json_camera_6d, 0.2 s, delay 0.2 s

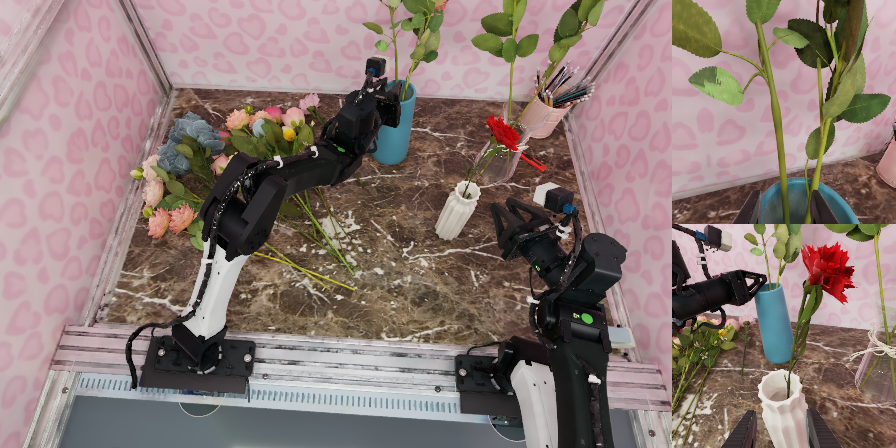R 305 -30 731, -38 -75 55, 92 -26 29, 32. L 119 -301 872, 46 -78 43, 88 34 -33, 31. Camera 871, 0 -46 -89
{"right": {"position": [0.305, -0.030, 0.731], "rotation": [0.070, -0.612, -0.787, 0.922, -0.262, 0.285], "gripper": 0.032}, "left": {"position": [0.119, -0.301, 0.872], "rotation": [-0.112, -0.527, -0.843, 0.882, 0.337, -0.328], "gripper": 0.031}}

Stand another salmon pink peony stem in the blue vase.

{"right": {"position": [0.305, -0.030, 0.731], "rotation": [0.070, -0.613, -0.787, 0.922, -0.260, 0.285], "gripper": 0.032}, "left": {"position": [0.090, -0.270, 0.819], "rotation": [-0.136, -0.496, -0.858, 0.879, 0.339, -0.336], "gripper": 0.032}}
